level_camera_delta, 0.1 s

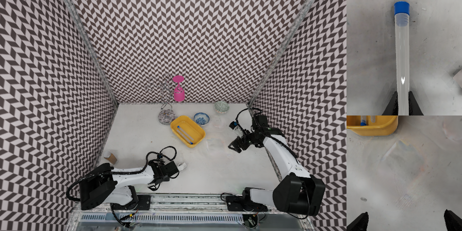R 346 735 396, -31 89 33, 75 2 66, 92. L -84 879 261, -2 94 35, 100 1 5, 12. Camera 894, -1 78 63, 100 1 0

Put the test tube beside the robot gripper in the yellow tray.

R500500500500500500501 L502491500498500499488
